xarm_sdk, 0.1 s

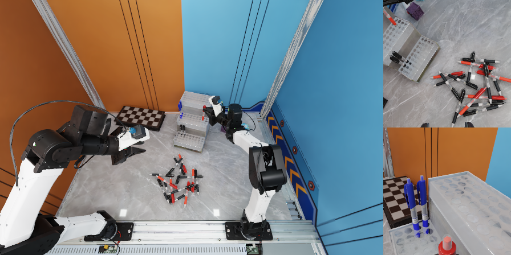R 520 -133 262, 72 68 -11, 69 -72 6, 10. L 189 114 404, 39 -63 -68, -92 -26 -29, 28. Camera -126 -55 878, 65 0 -76, 0 -100 0
right.set_servo_cartesian([519.6, -132.9, 261.9, 153.2, -82.7, 70.6])
right.set_gripper_position(89)
left.set_servo_cartesian([189.0, 113.9, 404.2, -156.8, -42.7, -90.7])
left.set_gripper_position(246)

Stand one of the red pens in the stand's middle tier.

right.set_servo_cartesian([525.6, -132.8, 248.9, 163.3, -81.8, 60.1])
right.set_gripper_position(0)
left.set_servo_cartesian([189.0, 113.9, 404.1, -156.9, -42.7, -90.5])
left.set_gripper_position(251)
